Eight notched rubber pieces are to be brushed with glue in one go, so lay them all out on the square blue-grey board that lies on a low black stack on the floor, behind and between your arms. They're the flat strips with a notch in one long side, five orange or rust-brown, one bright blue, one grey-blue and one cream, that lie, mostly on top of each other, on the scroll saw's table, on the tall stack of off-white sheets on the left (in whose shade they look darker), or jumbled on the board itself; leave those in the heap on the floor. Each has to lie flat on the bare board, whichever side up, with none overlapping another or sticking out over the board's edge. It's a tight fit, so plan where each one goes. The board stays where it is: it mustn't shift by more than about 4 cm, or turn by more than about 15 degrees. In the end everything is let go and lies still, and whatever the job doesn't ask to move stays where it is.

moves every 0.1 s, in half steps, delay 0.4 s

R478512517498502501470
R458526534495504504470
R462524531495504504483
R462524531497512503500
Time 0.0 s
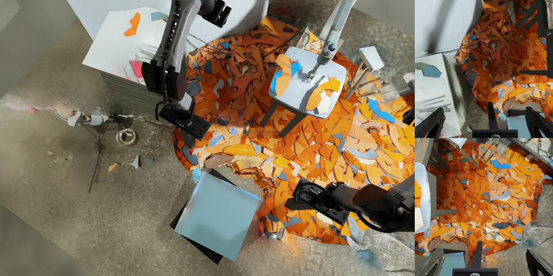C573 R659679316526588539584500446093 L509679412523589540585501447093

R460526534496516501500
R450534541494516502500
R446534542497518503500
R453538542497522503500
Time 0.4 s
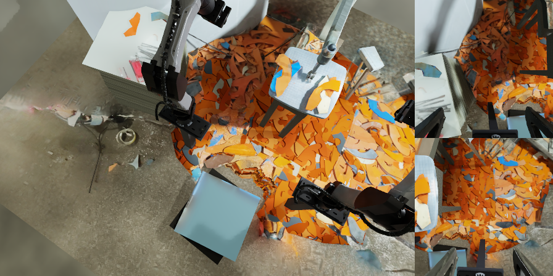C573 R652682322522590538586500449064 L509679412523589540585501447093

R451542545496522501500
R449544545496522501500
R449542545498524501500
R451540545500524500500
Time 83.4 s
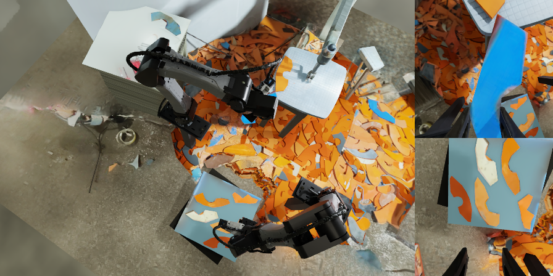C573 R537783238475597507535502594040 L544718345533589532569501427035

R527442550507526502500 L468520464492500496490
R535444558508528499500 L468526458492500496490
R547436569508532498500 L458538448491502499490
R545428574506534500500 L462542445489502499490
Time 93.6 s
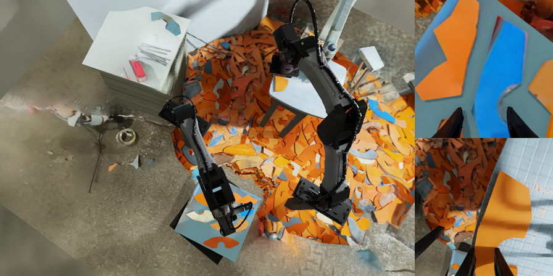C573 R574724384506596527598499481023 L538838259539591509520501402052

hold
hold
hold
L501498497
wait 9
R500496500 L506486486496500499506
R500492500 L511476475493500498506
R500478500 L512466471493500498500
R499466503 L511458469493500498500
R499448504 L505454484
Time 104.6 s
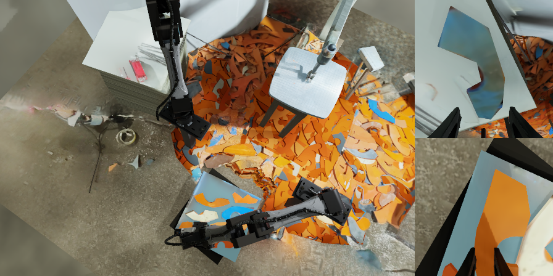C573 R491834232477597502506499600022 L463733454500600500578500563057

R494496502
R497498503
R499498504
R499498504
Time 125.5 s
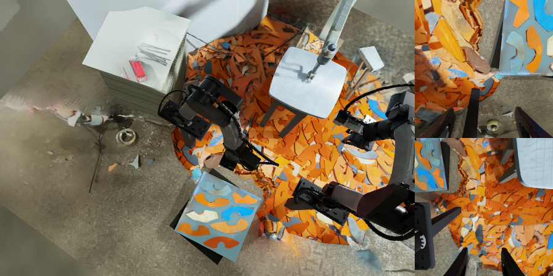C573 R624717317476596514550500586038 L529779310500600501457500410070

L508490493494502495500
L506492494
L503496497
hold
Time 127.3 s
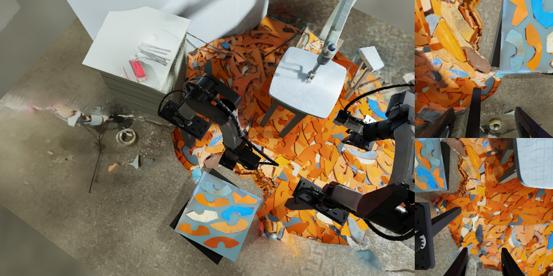C573 R624717317476596514551500586038 L529777311500600500454500411070

done
